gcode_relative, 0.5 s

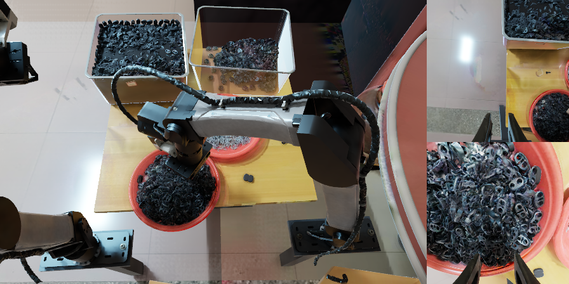R 168 44 75, 1 3 -100, 81 -59 -1, 37. L 277 347 314, 48 -1 -88, 2 -100 2, 20. Camera -121 5 714, 50 -3 -87, -6 -100 0

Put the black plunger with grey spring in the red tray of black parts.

T1 G91 G1 X52.7 Y-130.3 Z-9.0 A-2.1 B0.7 C1.7 S37.5
T2 G91 G1 X0.0 Y0.0 Z0.0 A0.0 B0.0 C0.0 S20.5
